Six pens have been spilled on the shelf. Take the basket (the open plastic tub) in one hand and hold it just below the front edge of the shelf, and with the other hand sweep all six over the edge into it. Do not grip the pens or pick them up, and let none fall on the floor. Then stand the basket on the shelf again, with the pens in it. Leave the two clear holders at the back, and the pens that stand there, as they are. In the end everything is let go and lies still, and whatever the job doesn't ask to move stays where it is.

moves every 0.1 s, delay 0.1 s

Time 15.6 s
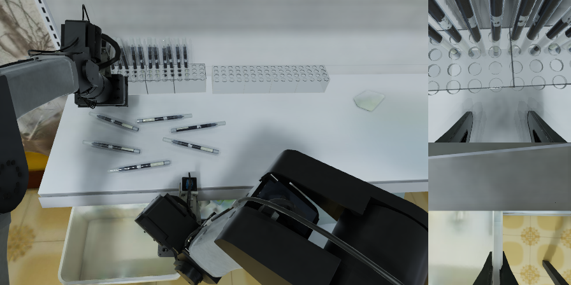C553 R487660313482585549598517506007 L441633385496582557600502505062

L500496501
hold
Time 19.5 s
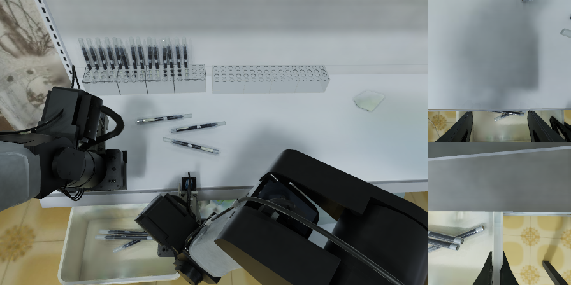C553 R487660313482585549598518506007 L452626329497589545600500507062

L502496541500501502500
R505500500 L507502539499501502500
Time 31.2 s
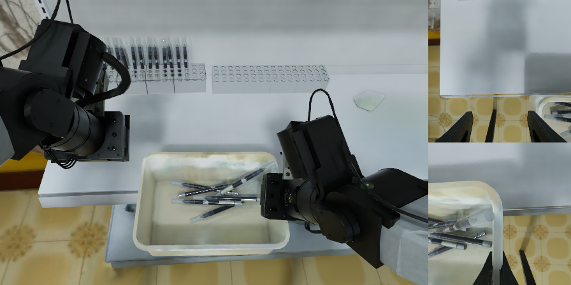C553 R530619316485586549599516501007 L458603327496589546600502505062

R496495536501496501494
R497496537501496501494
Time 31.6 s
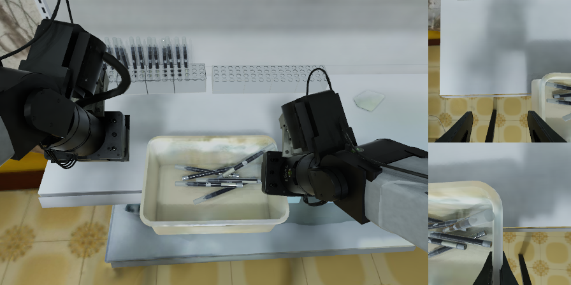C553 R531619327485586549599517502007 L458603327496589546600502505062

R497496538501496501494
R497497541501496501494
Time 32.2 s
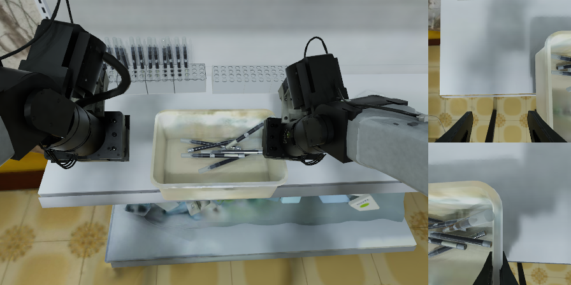C553 R533619344484585550599516503007 L458603327496589546600502505062

R499502535500497501494
R499502536499497501494
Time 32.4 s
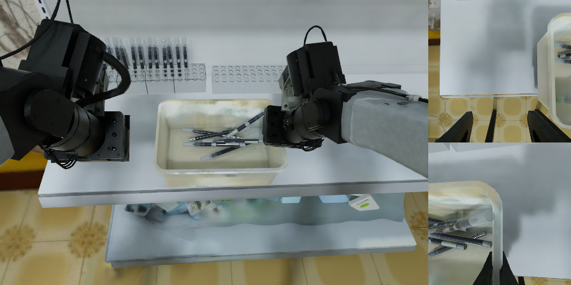C553 R534619349485585551599516503007 L458603327496589546600502505062

R498501534499497501494
R499505529499497501494
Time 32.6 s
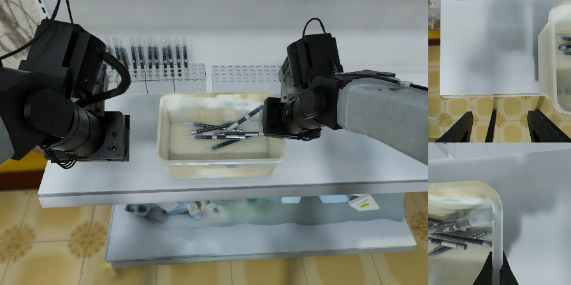C553 R534619355485585550599516503007 L458603327496589546600502505062

R497508525499497501494
R497511522499497501494
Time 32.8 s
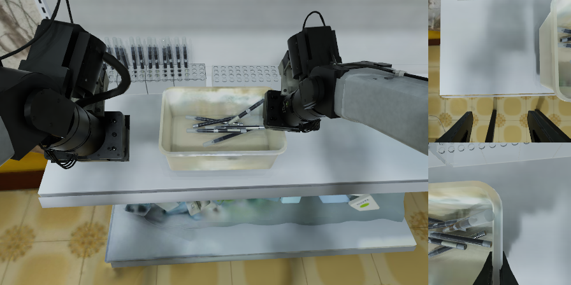C553 R535619359485585551599516503007 L458603327496589546600502505062

R496513516499497501494
R496513512500497501494
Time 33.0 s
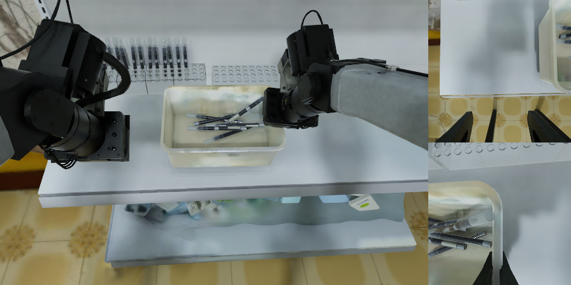C553 R535621361485585550599516503007 L458603327496589546600502505062

R495510511500497502494
R495511508500497502494
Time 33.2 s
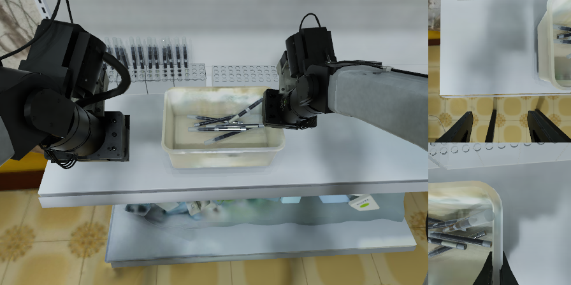C553 R535622362485585550599516503007 L458603327496589546600502505062

R495513507499497502494
R495513505
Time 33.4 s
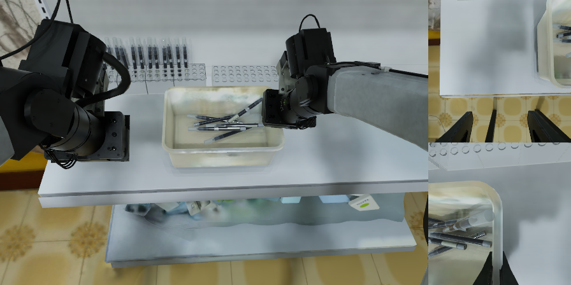C553 R535623363484585551599516504007 L458603327496589546600502505062

R496516503498498501494
R496517502
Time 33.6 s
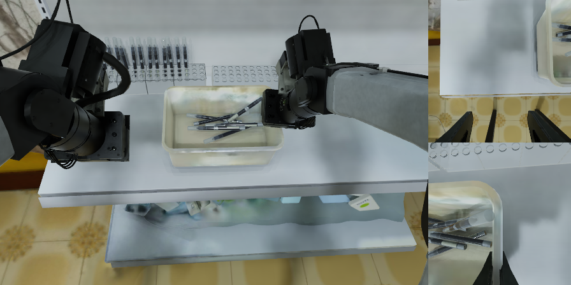C553 R535623364484584551599517504007 L458603327496589546600502505062

R496516501497498501494
R497517498496498501494
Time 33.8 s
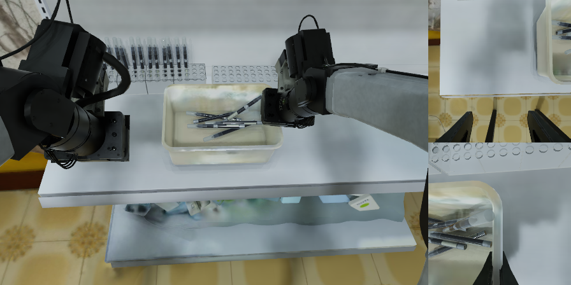C553 R535623365483583553598517504007 L458603327496589546600502505062

R497517497496498501494
R497515497496498501494
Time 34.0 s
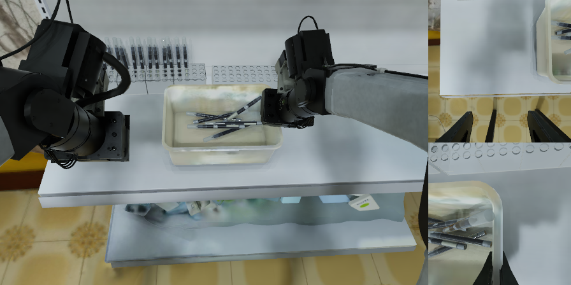C553 R535623365483584552598517504007 L458603327496589546600502505062

R497515497496498501494
R497515497496498501494
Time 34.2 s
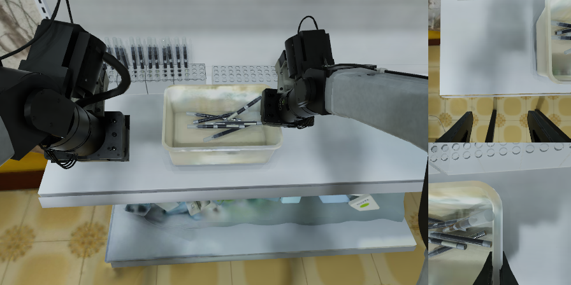C553 R535623365483584552598517504007 L458603327496589546600502505062

R498513498497498500494
R498507499
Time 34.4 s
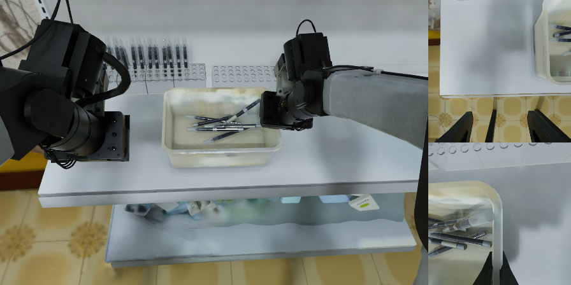C553 R534626365483585550598517505007 L458603327496589546600502505062

R499503499
R499502500
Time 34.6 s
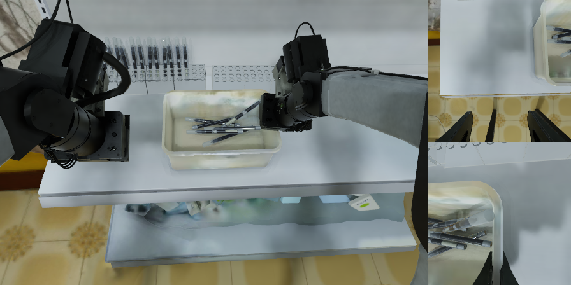C553 R534627364482585550598518505007 L458603327496589546600502505062

hold
hold
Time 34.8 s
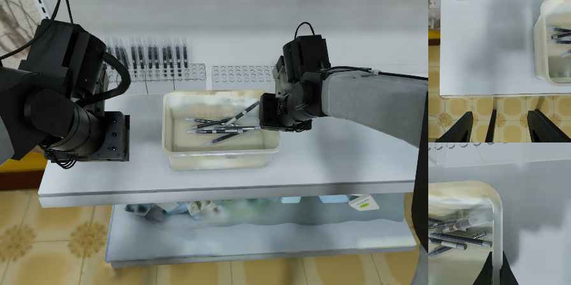C553 R534627364482585550598518505007 L458603327496589546600502505062

hold
R500501500500500500531
R500502500500500500531
R500501499499500500519
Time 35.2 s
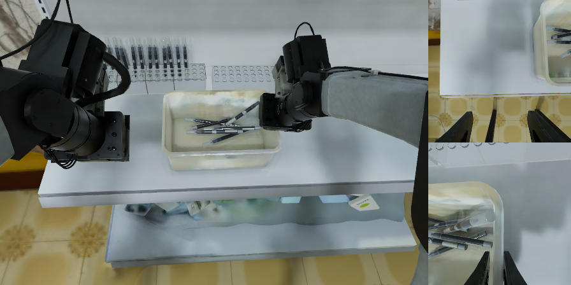C553 R534627365481585550598518506026 L458603327496589546600502505062

R502502499
R502502499
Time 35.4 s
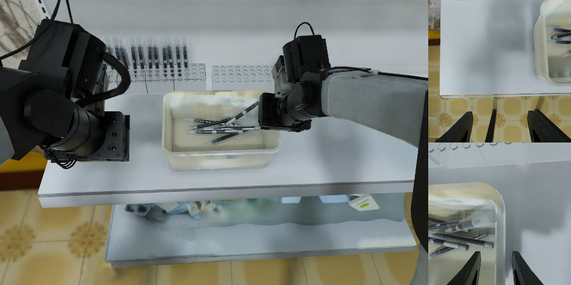C553 R533627365481585550598519506036 L458603327496589546600502505062

hold
R504490496500501499506
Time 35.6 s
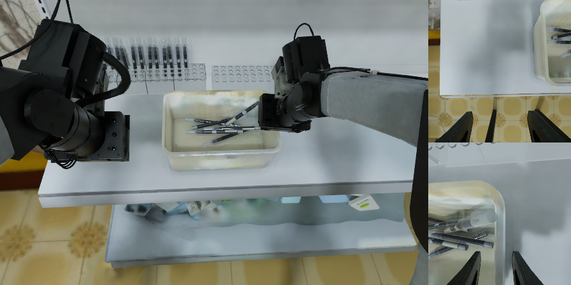C553 R533627365481585549598519506036 L458603327496589546600502505062

R505480493500501499506
R508458489502501499517
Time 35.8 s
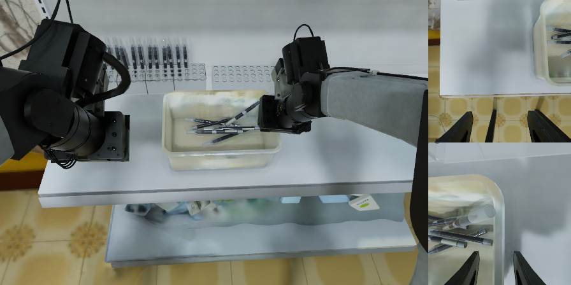C553 R534628363481586547598518505040 L458603327496589546600502505062

R510435488505501500514
R510423493509501500514
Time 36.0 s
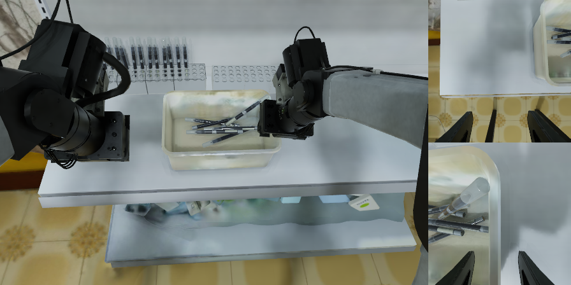C553 R535627358482589541598518504052 L458603327496589546600502505062

R509424499511500501508
R505448502509499500500
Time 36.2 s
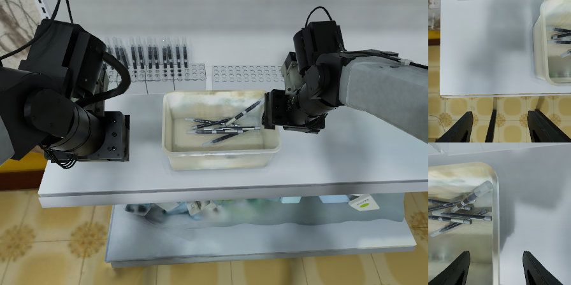C553 R536619356483589542598518503059 L458603327496589546600502505062

R503469503507499500500
R501480503506499500500
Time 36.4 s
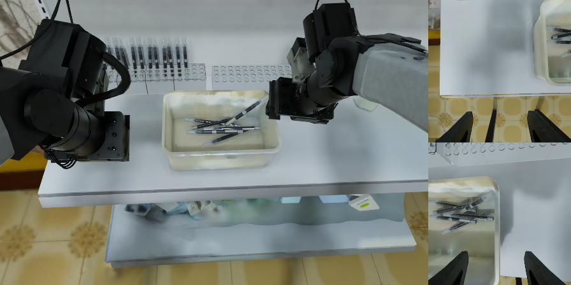C553 R538611356483587546598518504063 L458603327496589546600502505062

R501482502505500500500
R501482502505500500500
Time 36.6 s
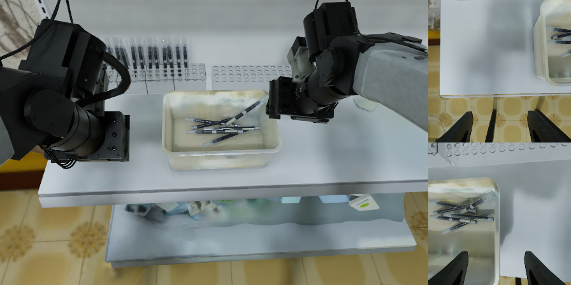C553 R538611356483587546598517504063 L458603327496589546600502505062

R501482502505500501500
R501483502505500500500
R500487502504500500500
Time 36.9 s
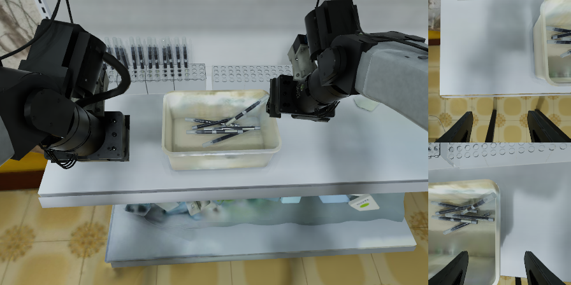C553 R538609356482586547598518505063 L458603327496589546600502505062

R500493502
R500498502
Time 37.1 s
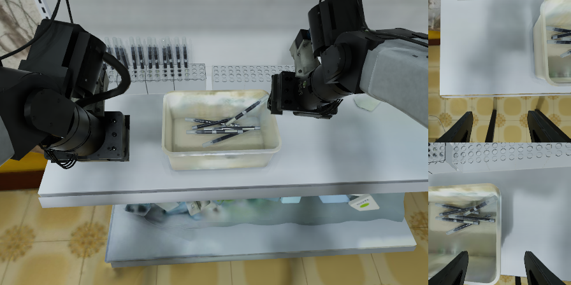C553 R538607356482585549598518505063 L458603327496589546600502505062

R500499502
R500498502
R500498502
hold
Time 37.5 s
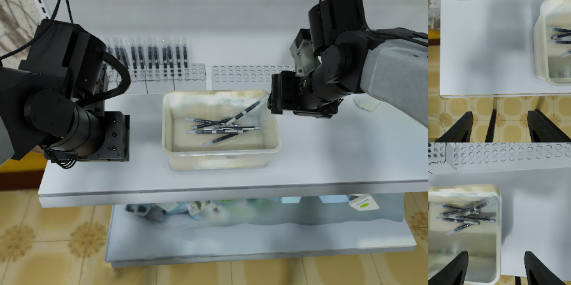C553 R538606357482585549598518505063 L458603327496589546600502505062

hold
hold
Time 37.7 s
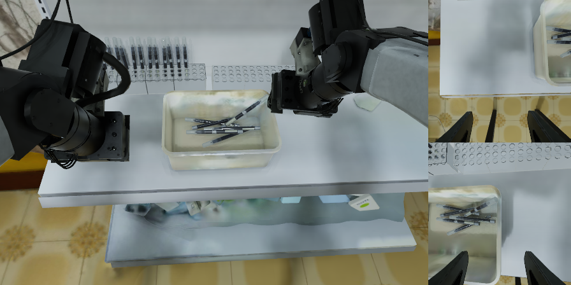C553 R538606357482585550598518505063 L458603327496589546600502505062

hold
hold
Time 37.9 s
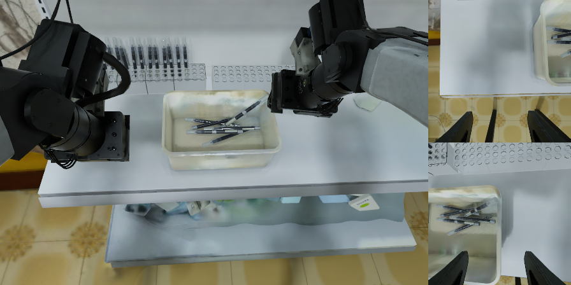C553 R538606357482585550598518505063 L458603327496589546600502505062

hold
hold
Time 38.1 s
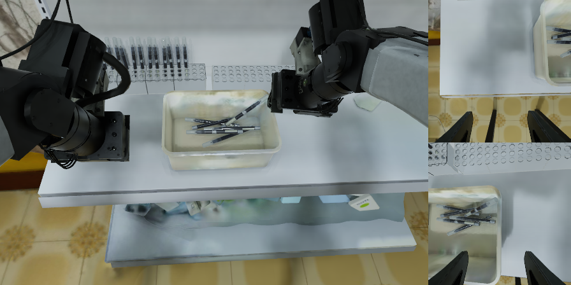C553 R538606357482585550598518505063 L458603327496589546600502505062

hold
hold
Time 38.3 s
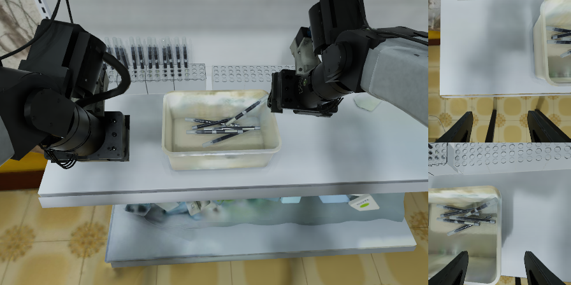C553 R538606357482585550598518505063 L458603327496589546600502505062

hold
hold
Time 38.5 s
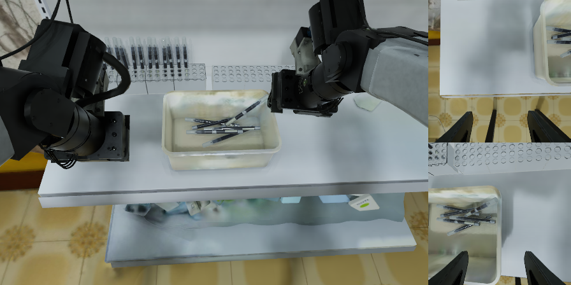C553 R538606357482585550598518505063 L458603327496589546600502505062

hold
hold
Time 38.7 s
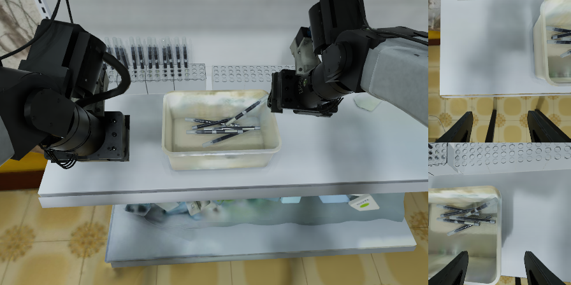C553 R538606357482585550598518505063 L458603327496589546600502505062

done
